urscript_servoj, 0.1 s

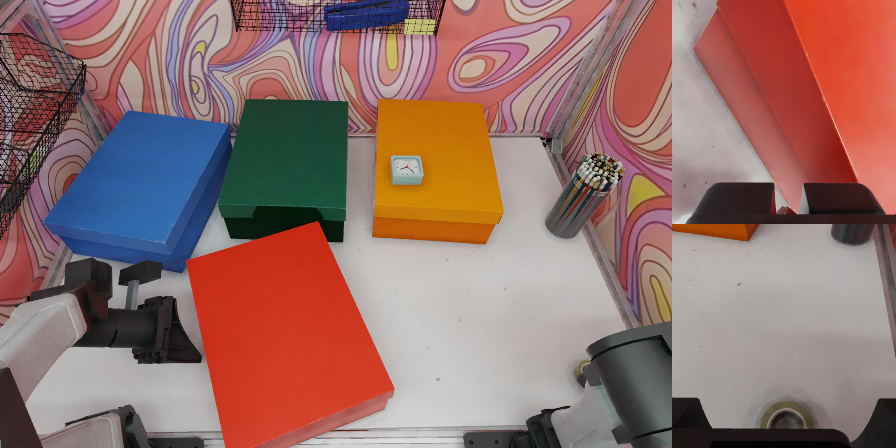R joints -83 78 28 -44 -49 -94, 117 -450 18, 75 13 -65, 16 -99 -1, 41. L joints 15 68 29 -46 45 19, 149 233 56, 24 -66 -71, -20 -75 63, 0. Camera -110 3 768, 60 -1 -80, -2 -100 1
servoj([-1.4532, 1.3570, 0.4874, -0.7647, -0.8545, -1.6473]) # right
rq_move(113) # right
servoj([0.2694, 1.1801, 0.5006, -0.8028, 0.7771, 0.3328]) # left
rq_move(255) # left

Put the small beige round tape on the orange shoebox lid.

servoj([-1.4474, 1.3385, 0.5134, -0.7907, -0.8515, -1.6383]) # right
rq_move(152) # right
rq_move(254) # left
